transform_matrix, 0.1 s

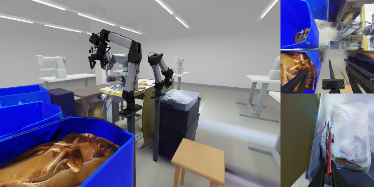R 1 -494 49, 15 -55 -82, -99 -6 -14, 15. L 283 276 320, 48 0 -88, 0 -100 0, 92. Camera -524 910 369, 53 -81 -26, -84 -55 0
right matrix: -0.024 -0.989 0.148 0.001 -0.831 -0.062 -0.553 -0.494 0.556 -0.136 -0.820 0.049; gripper: 0.015
left matrix: 0.876 -0.004 0.483 0.283 -0.006 -1.000 0.002 0.276 0.483 -0.004 -0.876 0.320; gripper: 0.092

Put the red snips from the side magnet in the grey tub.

right matrix: -0.163 -0.941 0.295 -0.010 -0.773 -0.064 -0.631 -0.518 0.613 -0.331 -0.718 0.027; gripper: 0.000
left matrix: 0.875 -0.005 0.483 0.283 -0.006 -1.000 0.001 0.276 0.483 -0.004 -0.875 0.320
